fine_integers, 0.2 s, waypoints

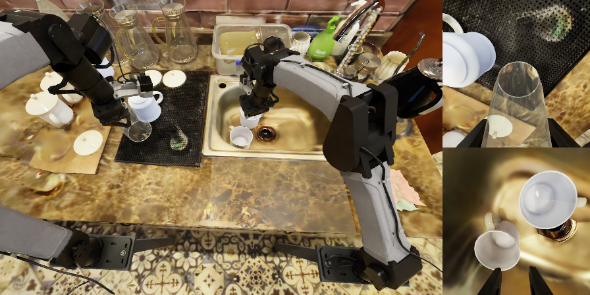R 459 -81 178, 11 12 -99, 39 -92 -7, 31. L 346 293 315, 9 -2 -100, -88 -47 -7, 63. Camera 56 0 734, 43 3 -90, 4 -100 -2
45882,-8101,17808,-29784,-6051,-2050,3137,34607,29272,31486,-26675,15983,-1410,6258

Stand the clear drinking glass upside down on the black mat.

44062,-9084,14964,-30279,-6124,-579,3226,33082,29791,29913,-26964,16310,-10,2222
